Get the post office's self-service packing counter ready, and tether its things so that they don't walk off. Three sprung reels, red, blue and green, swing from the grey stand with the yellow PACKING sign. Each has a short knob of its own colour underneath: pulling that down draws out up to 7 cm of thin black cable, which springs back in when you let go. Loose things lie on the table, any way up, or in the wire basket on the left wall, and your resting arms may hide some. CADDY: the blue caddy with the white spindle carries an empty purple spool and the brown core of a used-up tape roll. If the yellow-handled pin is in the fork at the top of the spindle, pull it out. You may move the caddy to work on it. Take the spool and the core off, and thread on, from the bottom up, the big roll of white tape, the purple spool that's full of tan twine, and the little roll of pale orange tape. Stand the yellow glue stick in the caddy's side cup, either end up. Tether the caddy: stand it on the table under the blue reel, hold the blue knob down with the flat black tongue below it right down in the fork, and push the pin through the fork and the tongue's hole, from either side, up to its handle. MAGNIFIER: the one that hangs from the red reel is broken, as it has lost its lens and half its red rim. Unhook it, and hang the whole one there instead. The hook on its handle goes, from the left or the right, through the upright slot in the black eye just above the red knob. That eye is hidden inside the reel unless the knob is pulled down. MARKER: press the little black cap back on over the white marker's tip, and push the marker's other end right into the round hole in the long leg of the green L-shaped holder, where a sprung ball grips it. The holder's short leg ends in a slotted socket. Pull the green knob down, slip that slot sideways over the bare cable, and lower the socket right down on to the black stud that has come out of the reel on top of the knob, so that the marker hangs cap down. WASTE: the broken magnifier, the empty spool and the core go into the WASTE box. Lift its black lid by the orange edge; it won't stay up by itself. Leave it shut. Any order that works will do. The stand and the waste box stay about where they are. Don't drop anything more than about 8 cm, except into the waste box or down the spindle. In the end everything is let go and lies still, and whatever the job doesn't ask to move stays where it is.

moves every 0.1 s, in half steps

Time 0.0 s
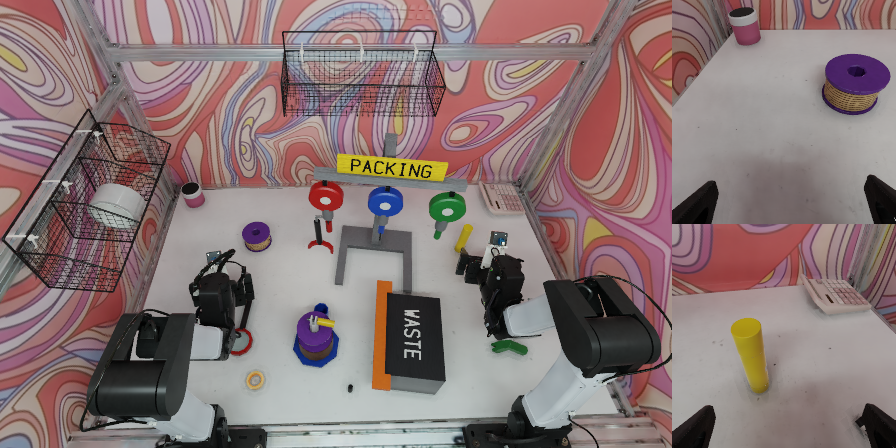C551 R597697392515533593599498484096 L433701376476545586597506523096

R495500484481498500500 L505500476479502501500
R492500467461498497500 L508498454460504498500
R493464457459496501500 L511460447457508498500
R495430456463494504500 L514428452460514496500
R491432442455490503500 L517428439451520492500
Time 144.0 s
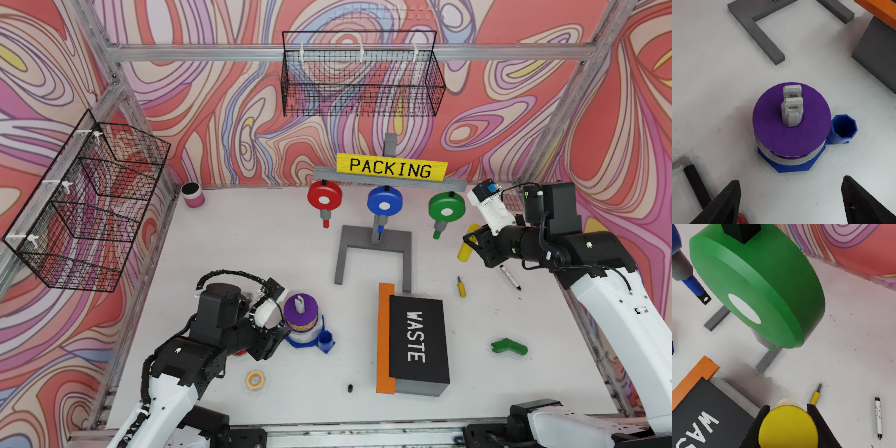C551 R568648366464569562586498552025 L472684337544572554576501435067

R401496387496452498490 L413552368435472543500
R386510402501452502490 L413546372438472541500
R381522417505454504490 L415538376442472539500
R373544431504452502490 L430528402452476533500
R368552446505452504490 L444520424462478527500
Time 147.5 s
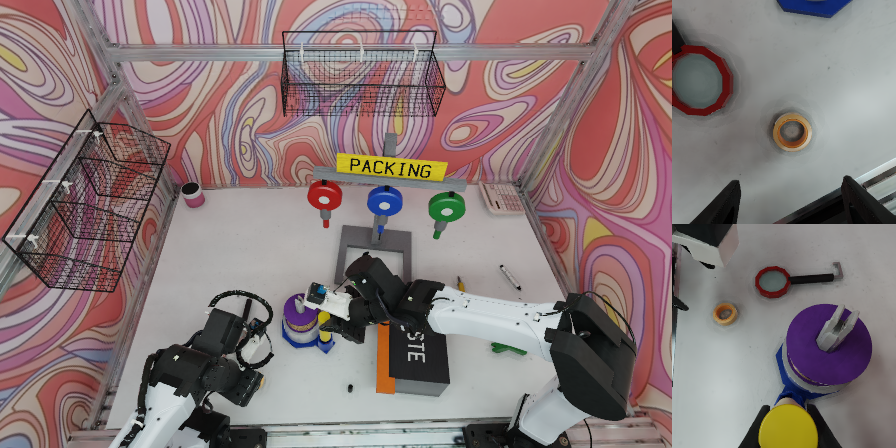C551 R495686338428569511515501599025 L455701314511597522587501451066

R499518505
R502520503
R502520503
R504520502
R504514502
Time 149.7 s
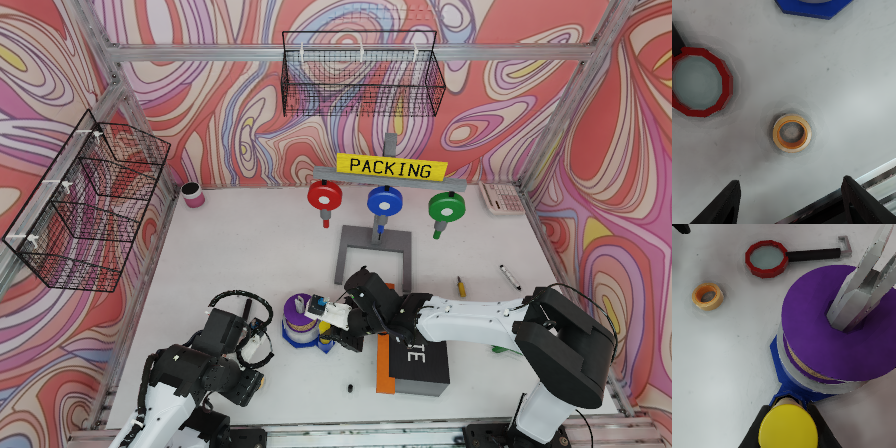C551 R496698339429570512516500599025 L455700314512597523587501451066

hold
hold
hold
hold
R501500502498500501518 L505490509500520504500
R501500502498500501518 L509480515502542511500
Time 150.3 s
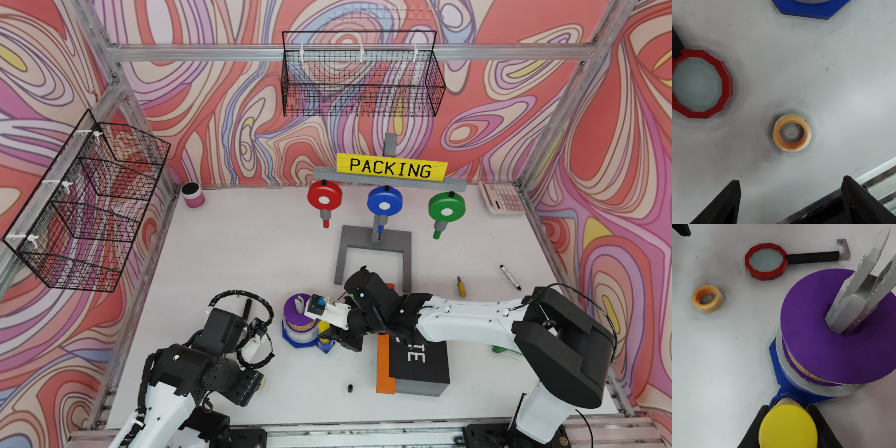C551 R495698339429569512516499599033 L456700315512597522585502448066

R522490490496496498516 L505484513491554517500
R541482476494492494500 L500492504483556522500
R554472473493494492500 L500502500479554524500
R558458480492498495500 L501502502481552523500
R566458498492516495500 L499502503485544518500
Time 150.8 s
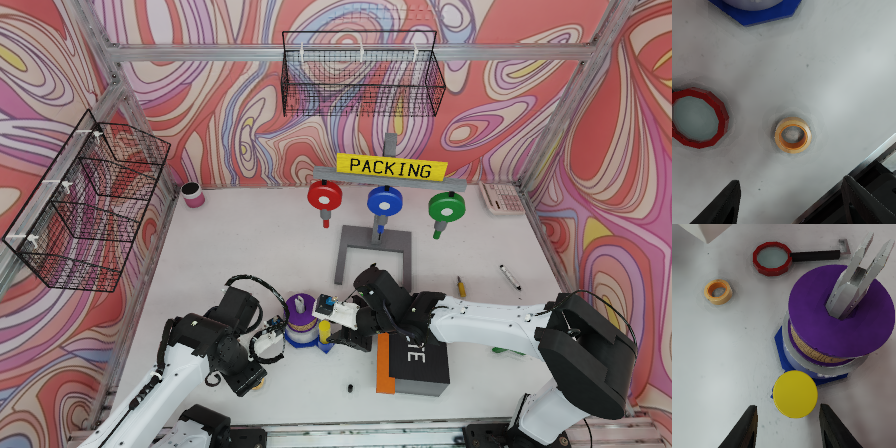C551 R500693337429569511515499599041 L458698318507599510565503424066

R577470508489530490500 L498504504487538517500
R601468514490546487500 L494508494486528515500
R620458522491556489500 L494510490488520514500
R637448528493566492500 L491508489490512511500
R648444534494570494500 L491508489492508510500
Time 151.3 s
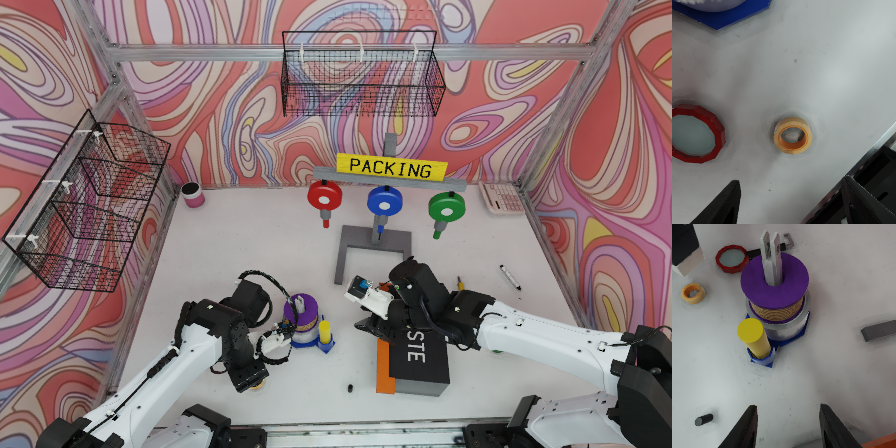C551 R515684340434570527537499593041 L458700318502600503554501416066

R651452536495574496500 L492504491493506509500
R655464538496574498500 L492504491493504509500
R656482540497574499500 L492502491495502508500
R653492542498574501500 L492500491494502506500
R648502550503574505500 L493500492496502505500
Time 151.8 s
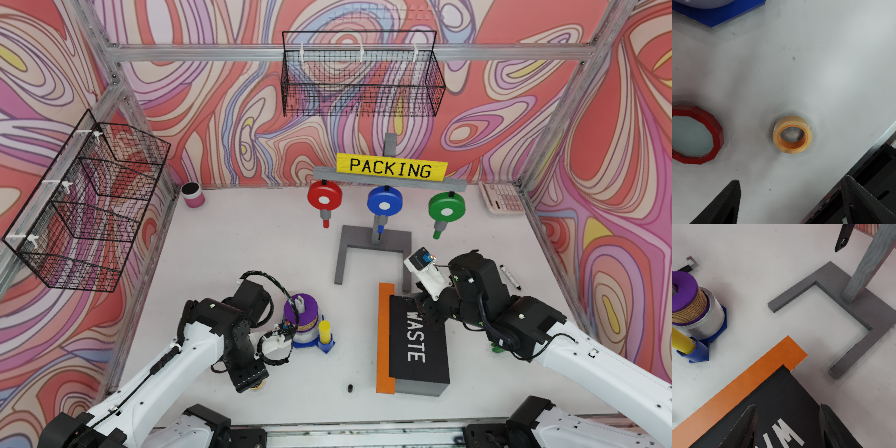C551 R545673351452565558576498565041 L458701318501600501552501415066

R642504556509572511500 L492500491496502505500
R636522557512570512500 L493500492496502505500
R628530559517568513500 L495500491
R617552556516562511500 L497500495
R611568555515560510500 L498500497
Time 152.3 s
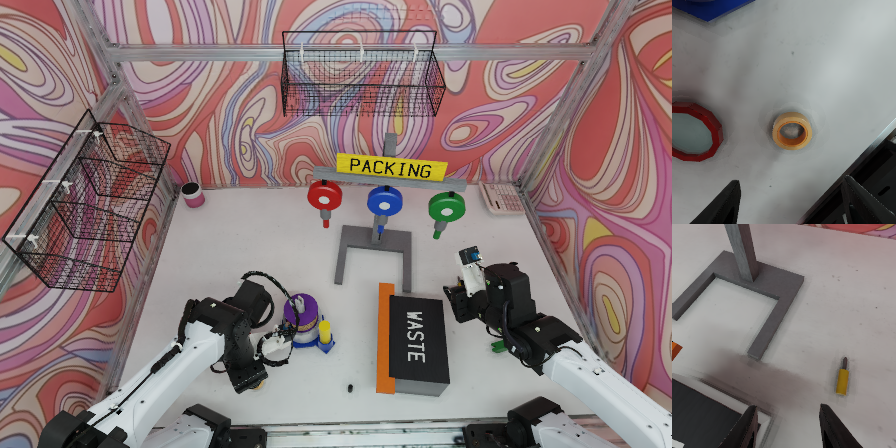C551 R571685359479562575596500527041 L457701317499600500551501414066

R596578545511552507500
R583578539510544506500
R560572534506532503500
R544564535504524502500
R526536536505516501500
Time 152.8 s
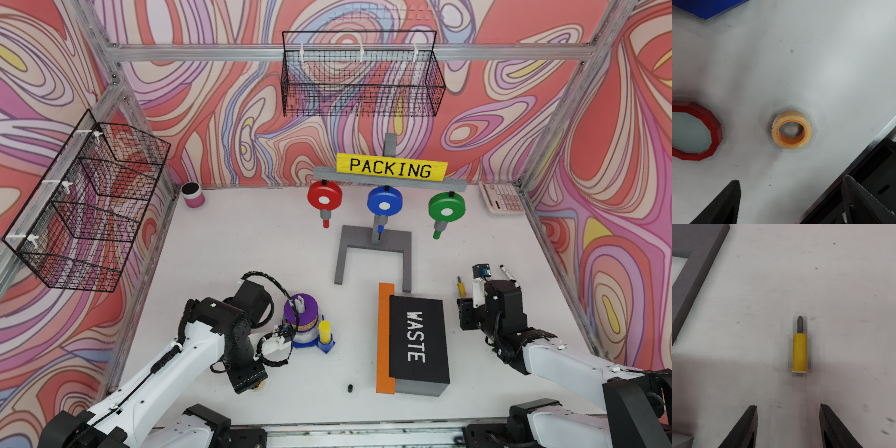C551 R584708362496568573600499507041 L457701317499600500551501414066

R517522532505510501500
R511498526508508502500
R510490517507508500500
R507486512505506501500
R508488509505506501500
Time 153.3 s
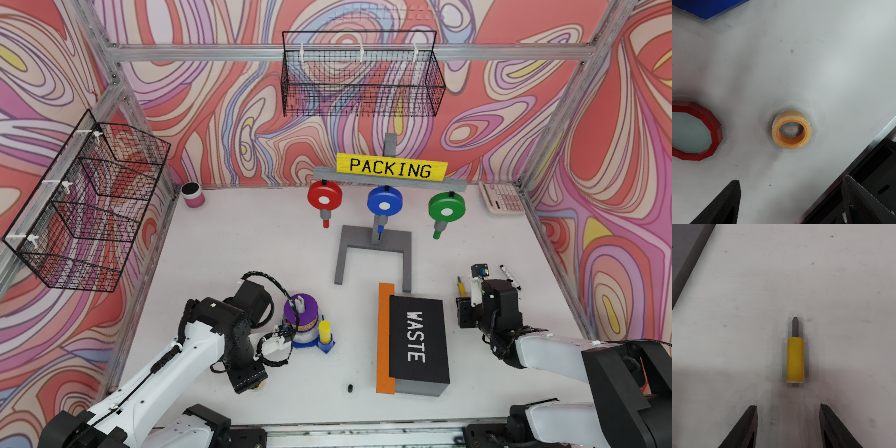C551 R585711365497568573600499505041 L457701317499600500551501414066

R508488509504506500500
R508488509504506500500
R509490507503506501500
R506490506
R506492506
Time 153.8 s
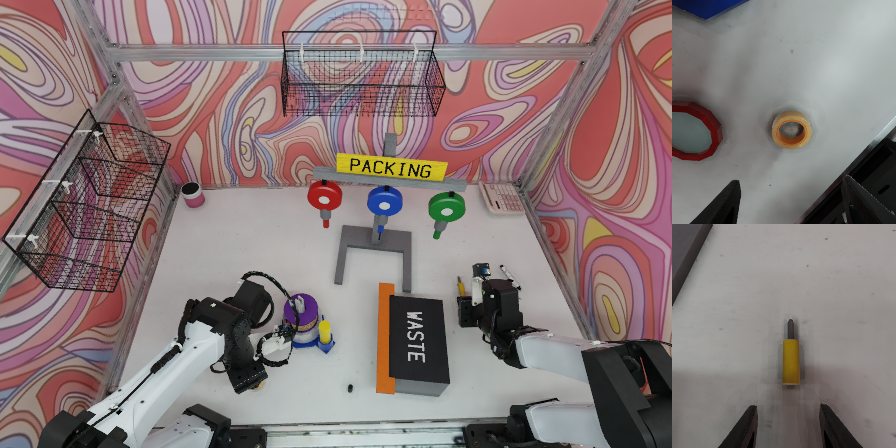C551 R585710365498567574600499503041 L457701317499600500551501414066

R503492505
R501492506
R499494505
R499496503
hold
